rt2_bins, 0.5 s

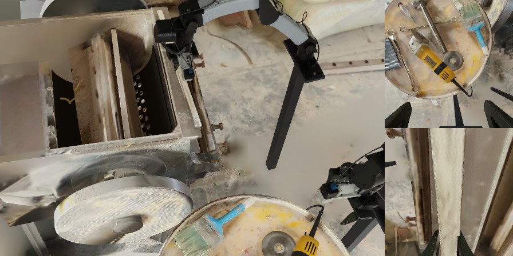R 487 -330 114, 16 1 -99, 99 -1 16, 22. L 275 361 321, 50 3 -87, 1 -100 -3, 92. Camera 746 690 1433, -15 -50 -85, -96 29 0

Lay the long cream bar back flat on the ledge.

0 128 129 128 129 129 128 255 128 128 128 128 128 128 0
